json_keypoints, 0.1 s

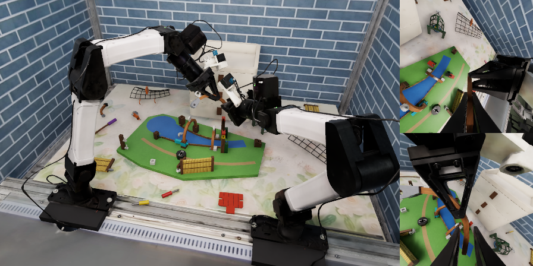R 295 -90 229, 67 67 -33, 75 -57 35, 24. L 300 -50 250, -5 -70 -71, -66 -51 55, 8. Camera -467 -153 704, 77 15 -62, 20 -98 0
{"right": {"points": [215.4, -170.6, 268.7, 279.0, -78.0, 221.1, 311.5, -102.7, 236.6]}, "left": {"points": [305.5, 34.0, 335.2, 290.4, -57.6, 257.8, 309.0, -43.1, 242.2]}}

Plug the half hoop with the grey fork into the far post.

{"right": {"points": [198.6, -190.5, 271.2, 259.2, -99.9, 216.3, 292.9, -124.7, 230.5]}, "left": {"points": [310.2, 38.7, 334.3, 299.9, -47.3, 250.6, 312.8, -36.2, 240.0]}}
